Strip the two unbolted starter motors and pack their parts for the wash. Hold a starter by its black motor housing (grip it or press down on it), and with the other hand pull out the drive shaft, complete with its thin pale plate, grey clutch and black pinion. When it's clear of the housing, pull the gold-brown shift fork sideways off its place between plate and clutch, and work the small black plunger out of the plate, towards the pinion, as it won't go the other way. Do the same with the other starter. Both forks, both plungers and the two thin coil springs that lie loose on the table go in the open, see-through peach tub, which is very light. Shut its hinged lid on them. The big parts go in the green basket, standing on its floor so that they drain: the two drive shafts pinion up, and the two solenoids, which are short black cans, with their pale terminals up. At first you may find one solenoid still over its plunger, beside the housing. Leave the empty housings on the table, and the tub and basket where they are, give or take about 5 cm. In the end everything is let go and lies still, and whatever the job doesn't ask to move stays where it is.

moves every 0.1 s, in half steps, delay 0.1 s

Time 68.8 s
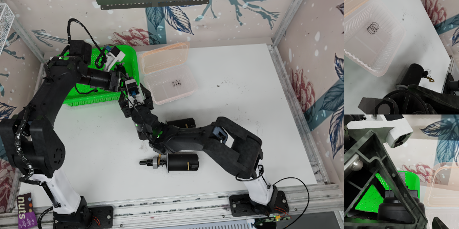C562 R460663363466501594594502534063 L461665364579559513557434451050

R514536471493500488500 L500484502
R523540451491500485500 L500484504506502496490
R530544430487500485500 L485488521512502499490
R535536420487502489500 L472494538518500503490
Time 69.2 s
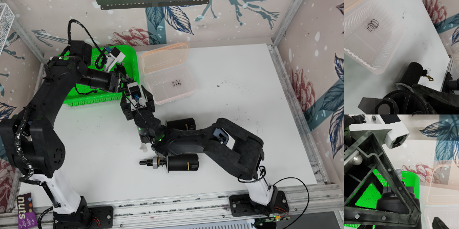C562 R462665357465502594594501535063 L461665363579560512557434452050

R538538430480508495500 L453498557526498508490
R539546444474512496500 L438504572531496510490
R539554458470514494500 L435508576531496512490
R542560464465516490500 L433504578535496512490
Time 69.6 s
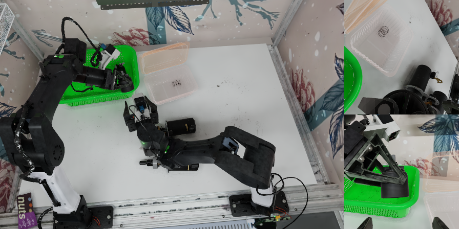C562 R465664348467505594594510533063 L454667370576562520562440449050

R544564465461516488500 L435498580537498514490
R544564465459516486500 L435492580539498514490
R544562463459516486500 L431484584541498514490
R544560463459516486500 L429480586541498516490
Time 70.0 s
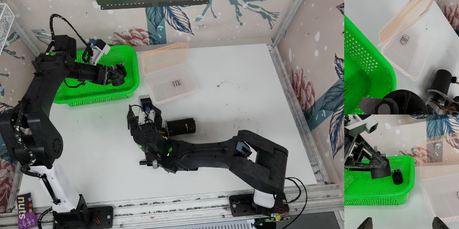C562 R469666344471518594595519526063 L444668379571564530567451444050

R544554463459516486500 L429478586543498517490
R548548461459516488500 L429480588543498517490
R550546461459518488500 L429484588541498518490
R553546459459518486500 L426486592541496518490
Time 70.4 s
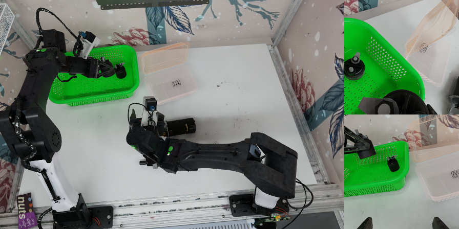C562 R472668340475532591595527517063 L434668389566563541572464441050

R546546465467512482500 L446486571535498514490
R548546463467512482500 L446496567535498514490
R551546459465512484500 L444502571537498516490
R551538457463512486500 L437510582539498516490
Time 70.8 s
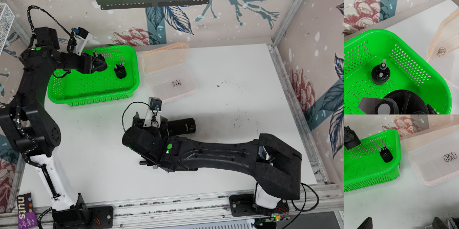C562 R474670337479544587595532507063 L427670397561562549575474439050

R553534453459514488500 L431524586541496518490
R559534449457514487500 L429532582541496518490
R557534451459514486500 L438524570539496518490
R563538446457514485500 L453538557535498516490
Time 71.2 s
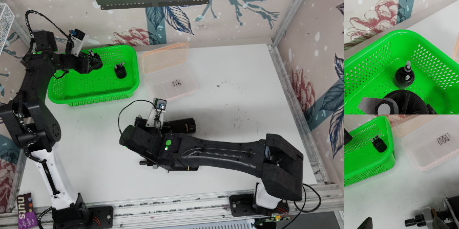C562 R476670333480556580592538496063 L418677405556560557578485439050

R567538444453516485500 L465556546531500514490
R563534450459512484500 L474552539525500512490
R567530448457514485500 L478560533521500509490
R571530444453516487500 L480562529521500509490
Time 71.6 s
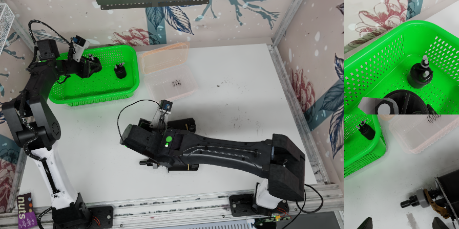C562 R479672327481569570590541485063 L416688407554560559579489439050

R569528454461514484500 L482536529522500507490
R571528450459516486500 L482536527522500507490
R575530448455518485500 L482538527522500507490
R580528443449520487500 L482536525522500507490
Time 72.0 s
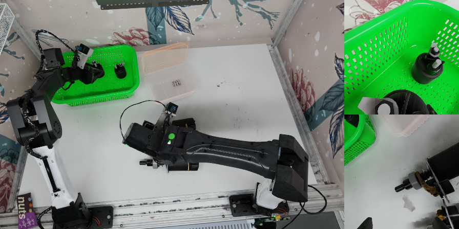C562 R481673322481579558587541472063 L416697407554559560579490439050

R582526439445520489500 L483538523518500507490
R584524435442520491500 L485528521518500507490
R586526431441520488500 L485516521518500507490
R584528427441520488500 L485506523518500507490
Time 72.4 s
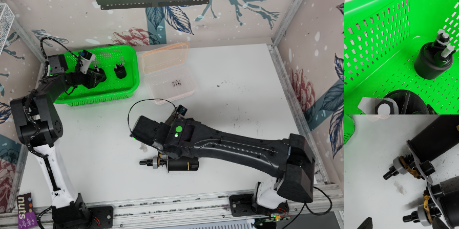C562 R486674317478589540580540456063 L416704407554559560579490439050

R584532427441518486500 L484502525518502507490
R578532436451514483500 L485500523518502507490
R578536438455512479500 L485500521516500507490
R576536440459510478500 L485498521516500505490
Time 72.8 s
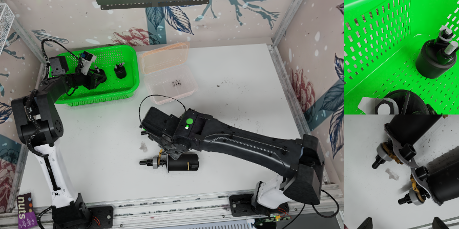C562 R489673313474593524574535443063 L416705407554558561579491439050

R577536444461508478500 L485498521516500505490
R577532448463508478500 L485498519514500505490
R573530454469506476500 L485500517514500505490
R571530454469506476500 L485502517512500505490
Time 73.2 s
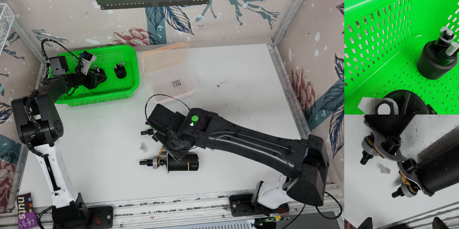C562 R491674310472595514571531437063 L416704408554558562579492439050

R573532454467506476500 L485502517512500505490
R577532456465508476500 L487500515512500505490
R573530458471506476500 L489494513510500505490
R567528458475502475500 L493492510508500502490
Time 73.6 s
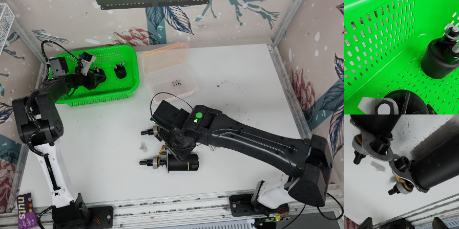C562 R493675309470595508569528433063 L414706409553557563579495439050

R562528460480500473500 L498494506
R560526462482500473500 L500496504
R560526463484500473500
R560526463484500473500
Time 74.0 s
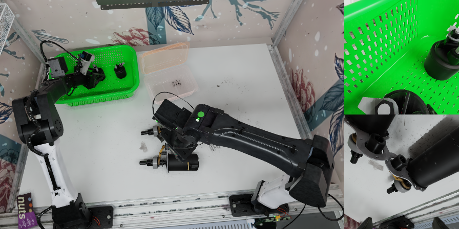C562 R494675308470595506569526433063 L414705410552555565579497439050

R556524467484500473500
R548518473487500477500
R539512478489500481500
R531510484493500486500
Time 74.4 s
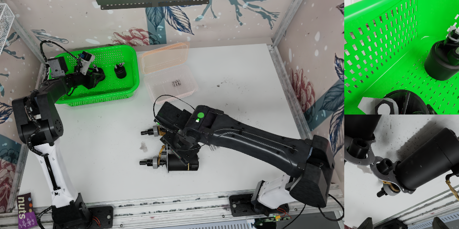C562 R498677306476597502571519432063 L414705410552555565579497439050

R523508487495500490500
R514504493496500494500
R506502496
hold
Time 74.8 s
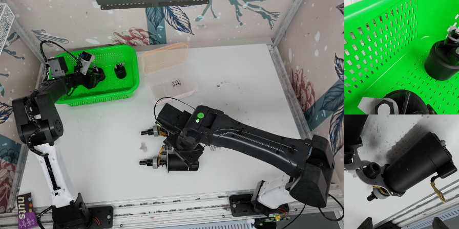C562 R501678304481598499571513431063 L414705410552555565579497439050

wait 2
L502502500
L502506500
L502510500
L502514500
L500510500
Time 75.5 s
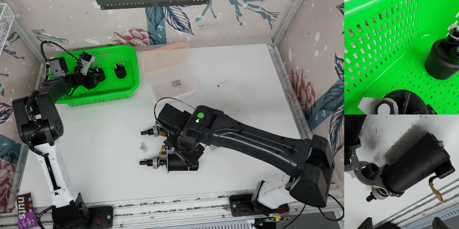C562 R501678304481598499571513431063 L414706410552555565579497439050

L500508500
L502508498
L502508496
L502508496
L502508496
L502508496
L502508496
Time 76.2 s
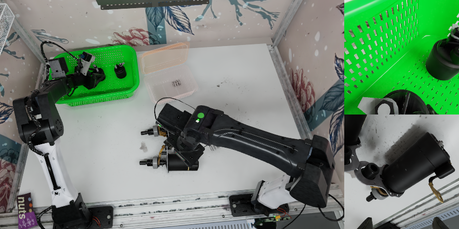C562 R501678304481598499571513431063 L414706410552555565579498438050

L500508496
L500508496
L500508496
L502508496
L502506496
L500506496
L500506496
L500506496
L500506496
L500506496
L500506496
L502506496
L500506496
L500506496
L500506496
L502506496
L502506496
L500506496496500500527
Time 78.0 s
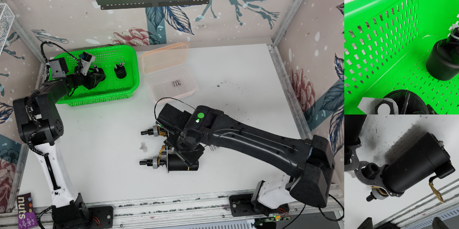C562 R501678304481598499571513431063 L414706410552554566579499438050

L498508496496500502527
L498504494496500502524
L498502494
L497482490
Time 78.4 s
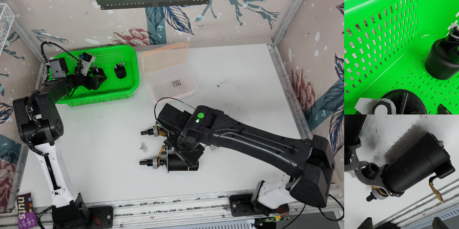C562 R501678304481598499571513431063 L414706410553555565579497438076

L495464488
L491432481
L487394481
L494366472506504502500
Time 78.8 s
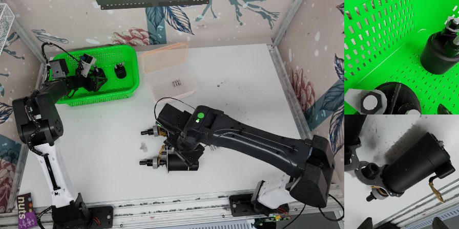C562 R501678304481598499571513431063 L414705407553557562578494438076

L500358460504506502500
L518368439500512500500
L531380420494518498500
L539406410490520495500
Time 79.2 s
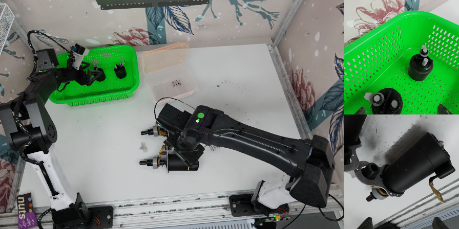C562 R501678304481598499571513431063 L416685401556556561576495435076

L541428408488522495500
L539450414486520495500
L541470412486522495500
L544480406488522495500
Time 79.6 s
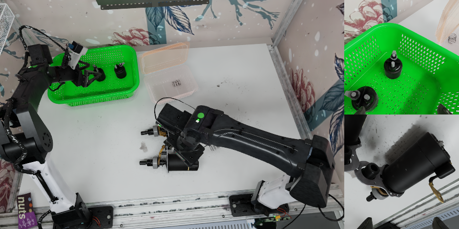C562 R501678304481598499571513431063 L421676389564557552569489428076

L546482403488524495500
L546480403490524495500
L550478405494526496500
L552484401494526496500
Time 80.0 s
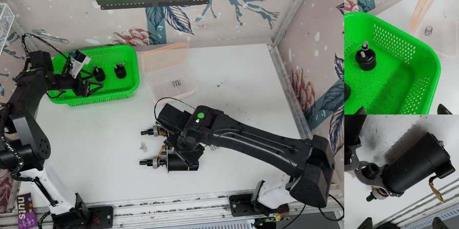C562 R501678304481598499571513431064 L426677375570558541561481423076

L542482426496520496500
L540482428496520496500
L541484422496522496500
L548488407492524496500
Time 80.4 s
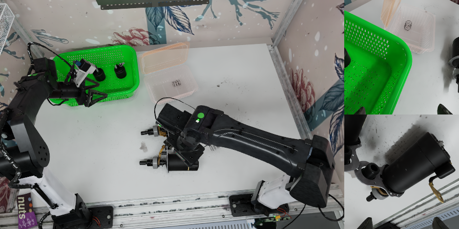C562 R501678304481598499571513431064 L432677365575558532553477418076

L538484426494520496500
L538482426494520496500
L541484420494520494500
L548488407492522494500
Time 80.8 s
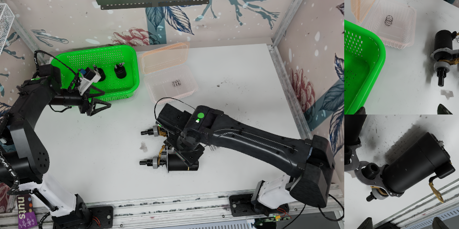C562 R501678304481598499571513431064 L437678355579557523544473415076

L538484426494518494500
L536482428494520494500
L539486422492520494500
L546490405490524493500
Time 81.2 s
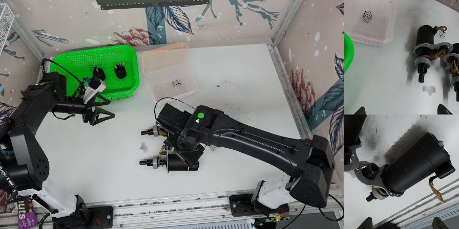C562 R501678304481598499571513431064 L443678345582556514536469412076

L537486422492518494500
L536486426492518494500
L537492422492520494500
L543496412488522493500
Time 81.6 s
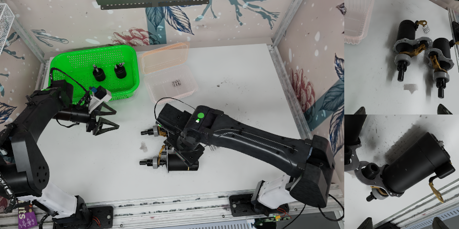C562 R501678304481598499571513431064 L448679334584554504527465410076

L543508410488522491500
L541518416488522491500
L536524426490520493500
L534530434492518494500
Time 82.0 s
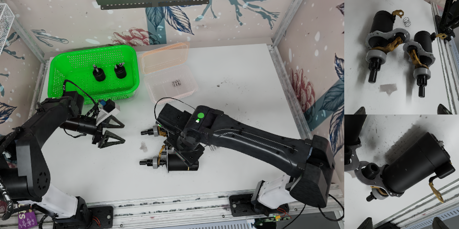C562 R501678304481598499571513431064 L455684321585552490516458411076

L529534444496514494500
L525536451498512494500
L520530463500510496500
L516522471500508496500
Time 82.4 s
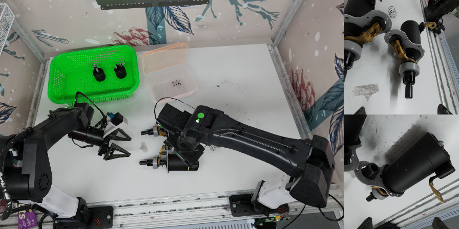C562 R501678304481598499571513431064 L459691313585550483509455411076

L514518475498506496500
L512514475496506496500
L509510477496506496500
L507510478496506498500
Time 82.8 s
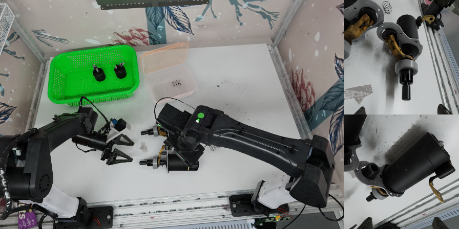C562 R501678304481598499571513431064 L460694310585549482506456411076

L507510478494504498500
L507510476494504498500
L507510476494504498500
L507504480494504498500
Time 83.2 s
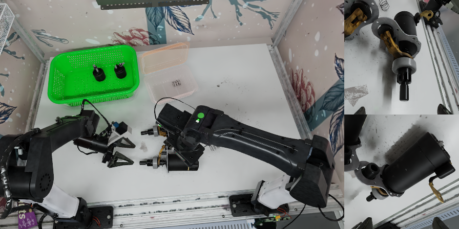C562 R501678304481598499571513431064 L461695308585549481505456410076

L505500486494504498500
L505498488494502498500
L503498488494502498500
L503496488494502498500
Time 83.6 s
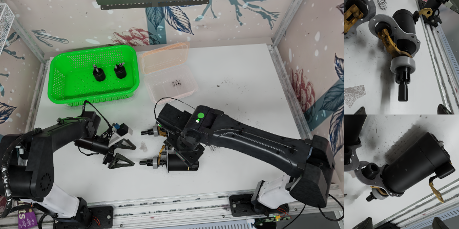C562 R501678304481598499571513431064 L461696308585548480504456410076

L503496488492502500500
L503496488492502500500
L503498488494502500500
L500498494
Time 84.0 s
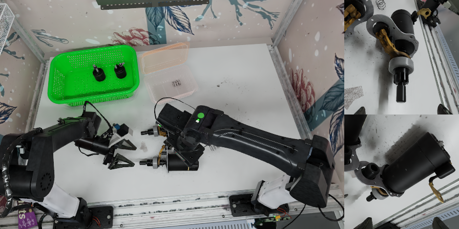C562 R501678304481598499571513431064 L462696307585548479503454411076

hold
hold
hold
hold
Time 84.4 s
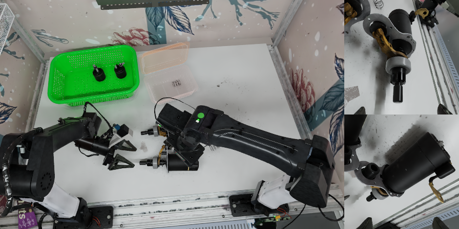C562 R501678304481598499571513431064 L462696306585547478503453412076

hold
R500500500500502500460 L508506508510500501474
R500500500500500500460 L515514515520500499474
R498502502500500500460 L525522512536502498486
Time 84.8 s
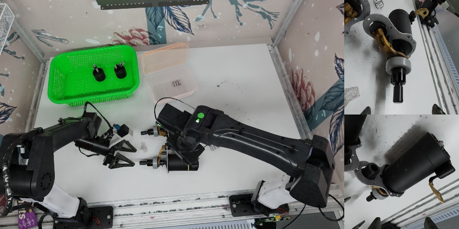C562 R501678304481598499571513431025 L462697306585548478502455411051

R496504504500500498475 L530522508548502499500
R490522505500502498487 L536518508550500497500
R483538509 L541516516550498497500
R479564509500502496500 L541518520540496498500
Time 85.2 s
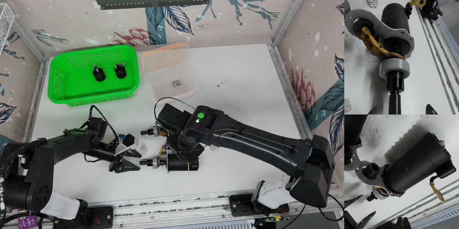C562 R500679305480598500571514431000 L468701302585550483498471404051

R480578507498502494500 L539516524532494500500
R484566507 L526508530524492501500
R484554507 L520506531520492501500
R484546505504502498500 L517504525518492501500
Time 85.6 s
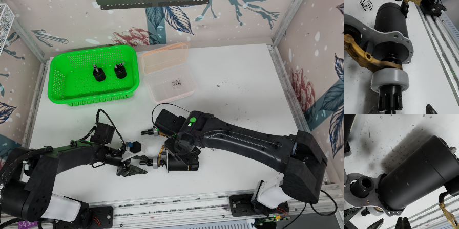C562 R499689305482598498570512430000 L473704301586550486497477403051

R488546503 L513506519516494503500
R492538502 L509506519512494503500
R494534500 L505504520512494503500
R496530500 L503504520512494503500
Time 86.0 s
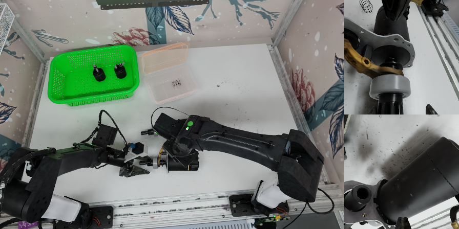C562 R498693306482598500570513429000 L474705301586549487497479402051

R496534498 L503506516510494505500
R498532498 L503506514510494505500
R498532498 L503506514510494505500
R500532496 L501506514510494505500
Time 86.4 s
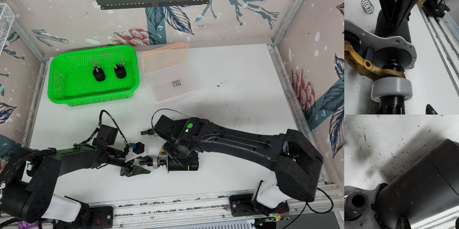C562 R498695306482598500569513429000 L475705301586549487497480402051

R502532496 L501506514510494505500
R504532496 L501504516510494505500
R504532494498498494500 L501504516510494505500
R504532494496498494500 L501502516510496505500
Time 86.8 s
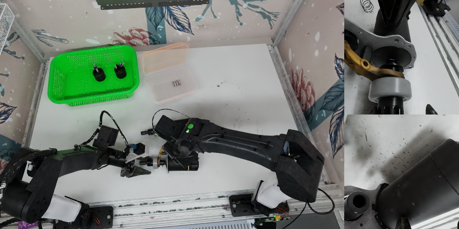C562 R498695306481598501569514429000 L475705301586550488498479402051

R504532494496498494500 L499502516510496503500
R504532494496498494500 L499502514508496502500
R504532494496498494500 L499500510506496502500
R504532494496498494500 L500498508
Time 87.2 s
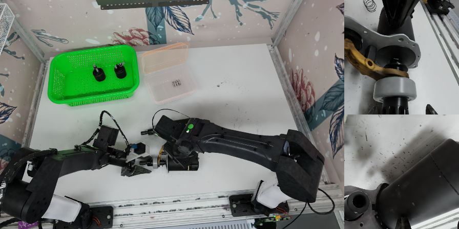C562 R498695306480598501569514429000 L475706302585552490500482402051

R504532494496498492500 L500498504
R504532494496498494500
R504532494496498494500
R504532494496498494500
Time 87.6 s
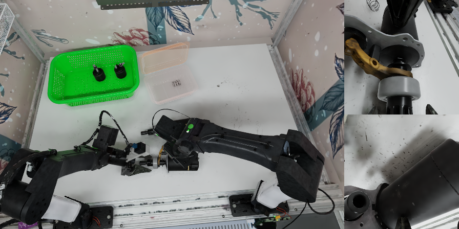C562 R498695306480598501569514429000 L475706303585552492501483401051

R504532494496498492500
R504532494496498492500 L500498498500502498460
R504532494496498494500 L500498498500502498460
R504532494496498494500 L500498498500500498469
R504532494496498492500 L500498496498502498475
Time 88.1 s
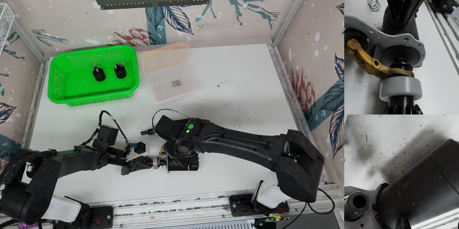C562 R498695306480598501569515429000 L475706303585552492501484401026

R504532494496498492500 L500498496498502498475
R504532494496498492500 L500498496498502498475
R504532494496498492500
R504532494496498492500
R504532494496498492500
R504532494496498492500
R504532494496498492500
R504532494496498492500
R506532494496498492500
R506532494496498492500
R506532494496498492500
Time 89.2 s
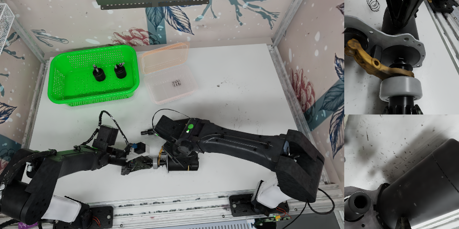C562 R498695306480598501569515429000 L475706303585552492501484401026

R506532492496498492500
R506532492496498492500
R506530494496498492500
R506530492496498492500
R506530492496498492500
R506532492496498492500
R506530492496498492500 L496498498
R506532492496498492500 L490498493
R506532492496498492500 L482498493
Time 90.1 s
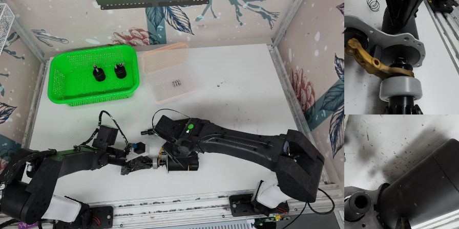C562 R498695306480598501569515429000 L475706303585552492500484401025

R506532492496498492500 L477496489
R508532492496498492500 L469494488
R508530492496498492500 L467490488
R510530493497498490500 L463488488
